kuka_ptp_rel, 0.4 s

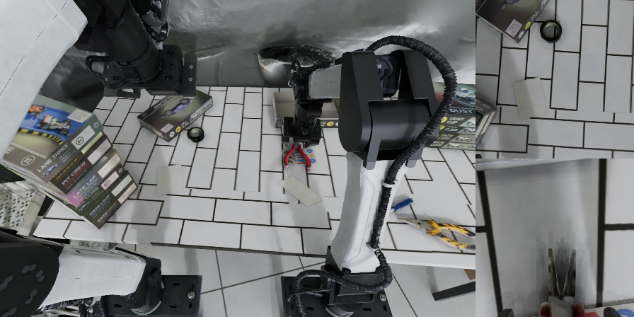R joints 4 117 79 -42 1 9, 412 -167 21, 18 -1 -98, -9 -100 0, 55. L joints -15 77 98 -83 -8 -13, 275 138 316, 48 0 -88, -1 -100 0, 94. Camera -83 -4 580, 62 2 -79, 1 -100 -2

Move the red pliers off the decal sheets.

R: PTP_REL {A1 -0.01, A2 0.53, A3 -0.27, A4 0.02, A5 -0.03, A6 0.00}
R: GRIP(55.2)
